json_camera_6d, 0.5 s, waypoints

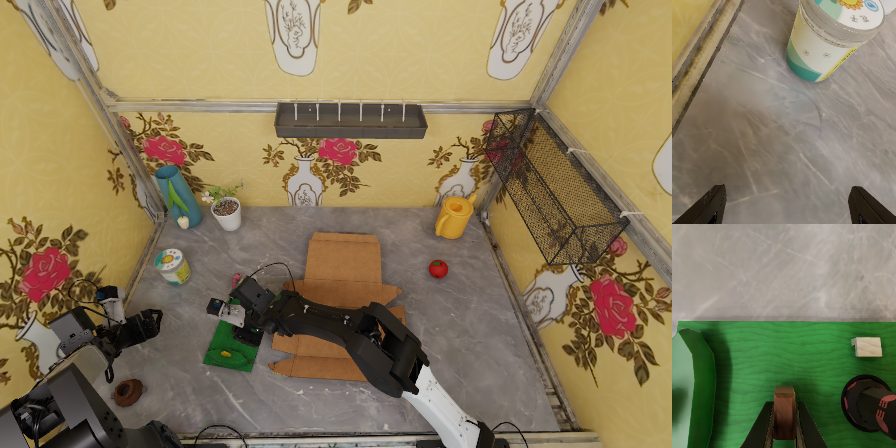R -252 276 833, -61 44 66, 16 -74 65, 12. L -490 243 812, -1 -12 99, 95 -32 -3, 75. Camera 845, 1 -66 -75
{"right": {"position": [-0.252, 0.276, 0.833], "rotation": [-0.776, -0.502, -0.381, 0.160, -0.743, 0.650], "gripper": 0.012}, "left": {"position": [-0.490, 0.243, 0.812], "rotation": [-0.320, -0.940, -0.114, 0.947, -0.319, -0.031], "gripper": 0.075}}

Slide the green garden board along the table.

{"right": {"position": [-0.240, 0.329, 0.783], "rotation": [-0.793, -0.476, -0.380, 0.135, -0.746, 0.652], "gripper": 0.000}, "left": {"position": [-0.488, 0.297, 0.761], "rotation": [-0.603, -0.777, 0.180, 0.794, -0.562, 0.232], "gripper": 0.074}}
